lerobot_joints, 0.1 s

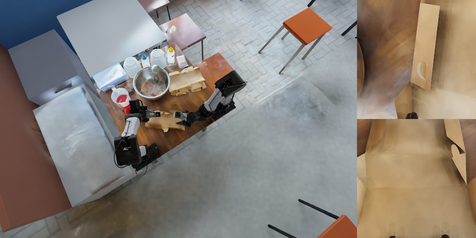R joints 89 91 17 29 27 24, 83 -1 16, 47 62 -63, 80 -60 -1, 40. L joints -26 76 32 -18 16 97, 238 143 48, 29 -45 -85, -72 48 -50, 0. Camera -205 188 1128, 25 -17 -95, -55 -84 0
{"right_j1.pos": 88.8, "right_j2.pos": 90.9, "right_j3.pos": 17.2, "right_j4.pos": 28.8, "right_j5.pos": 26.9, "right_j6.pos": 24.3, "right_grip.pos": 43, "left_j1.pos": -25.6, "left_j2.pos": 76.2, "left_j3.pos": 32.1, "left_j4.pos": -17.7, "left_j5.pos": 16.4, "left_j6.pos": 96.8, "left_grip.pos": 0}

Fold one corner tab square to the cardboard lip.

{"right_j1.pos": 88.8, "right_j2.pos": 91.2, "right_j3.pos": 16.9, "right_j4.pos": 27.9, "right_j5.pos": 26.6, "right_j6.pos": 24.0, "right_grip.pos": 43, "left_j1.pos": -25.6, "left_j2.pos": 76.2, "left_j3.pos": 32.2, "left_j4.pos": -17.7, "left_j5.pos": 16.3, "left_j6.pos": 96.6, "left_grip.pos": 0}
